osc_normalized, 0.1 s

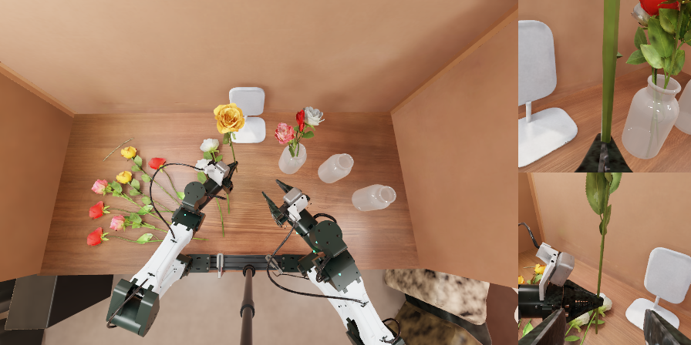R 247 -68 417, 74 66 -14, 66 -75 1, 50. L 357 46 269, 75 -64 -15, -63 -77 10, 2. Camera 149 -7 998, 24 -4 -97, 1 -100 4

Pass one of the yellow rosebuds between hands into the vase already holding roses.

[-0.001, 0.000, 0.008, -0.005, 0.002, -0.002, -0.11, -0.002, -0.002, 0.007, 0.000, -0.014, -0.002, 1.00]
